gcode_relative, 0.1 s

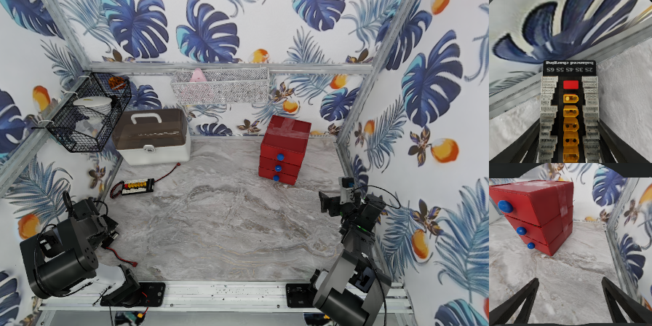R 318 -396 151, 91 16 -38, 17 -99 0, 92. L 208 505 14, 23 45 -86, 89 -46 0, 70. Camera -120 -64 872, 63 0 -78, 0 -100 0

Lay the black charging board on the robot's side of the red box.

T1 G91 G1 X0.0 Y0.0 Z0.0 A0.0 B0.0 C0.0 S92.8
T2 G91 G1 X2.4 Y-0.2 Z0.0 A0.0 B0.0 C0.0 S29.3
